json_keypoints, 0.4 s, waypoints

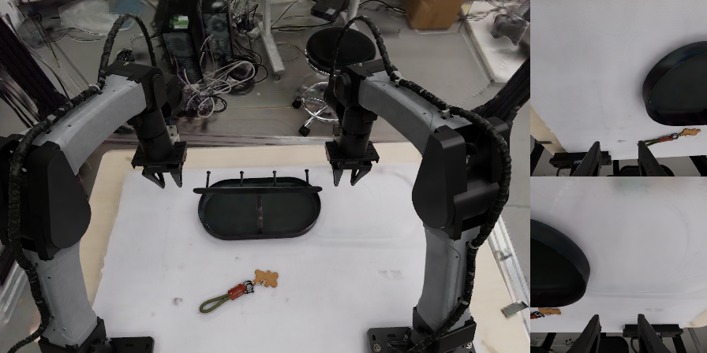R 330 -199 99, -30 1 -95, 0 -100 -1, 35. L 330 190 113, -25 -4 -97, 1 -100 4, 35. Camera -24 -6 706, 52 -2 -85, -3 -100 0
{"right": {"points": [365.6, -199.5, 213.5, 329.9, -171.1, 99.1, 330.1, -226.4, 98.7]}, "left": {"points": [359.8, 195.1, 229.2, 330.2, 162.8, 114.2, 329.5, 217.7, 112.1]}}

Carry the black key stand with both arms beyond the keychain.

{"right": {"points": [363.1, -200.2, 229.4, 331.3, -171.6, 113.8, 331.8, -227.9, 113.4]}, "left": {"points": [361.2, 195.7, 233.0, 330.8, 164.1, 117.9, 331.2, 219.7, 116.0]}}
